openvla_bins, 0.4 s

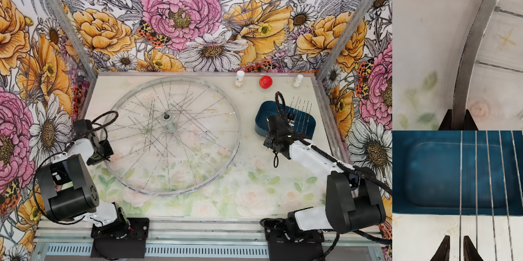R 326 42 955, 25 -1 97, 90 37 -23, 17. L -378 101 978, -9 22 97, 88 -43 18, 13. Camera 928, -1 -51 -86

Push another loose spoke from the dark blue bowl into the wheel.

128 129 128 128 129 128 5 128 128 128 128 128 128 23
